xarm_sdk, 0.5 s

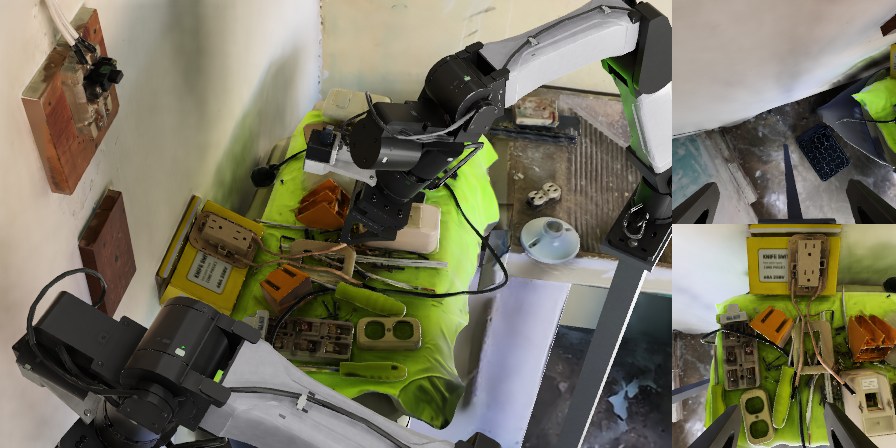R 292 -8 176, 51 18 -84, 34 -94 1, 60. L 271 442 297, 45 -2 -89, 1 -100 3, 92. Camera -142 705 1092, 36 -56 -74, -84 -54 0
right.set_servo_cartesian([291.6, -7.6, 176.0, 179.5, -32.4, 20.4])
right.set_gripper_position(551)
left.set_servo_cartesian([271.1, 441.6, 296.9, 178.4, -26.5, 1.1])
left.set_gripper_position(850)

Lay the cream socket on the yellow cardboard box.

finish()
